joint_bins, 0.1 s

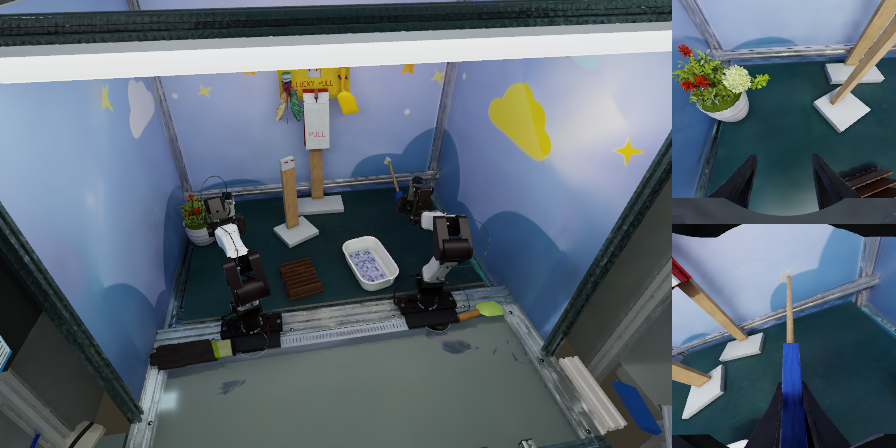R joints -6 65 32 11 -12 18, 368 -302 196, 93 11 -34, -2 -93 -36, 18. L joints 18 54 45 -29 18 14, 300 345 211, 81 -7 -58, -8 -100 0, 59. Camera -795 143 1051, 77 -12 -62, -15 -99 0

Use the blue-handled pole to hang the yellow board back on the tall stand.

125 136 127 134 130 122 0 128 128 128 128 128 128 162
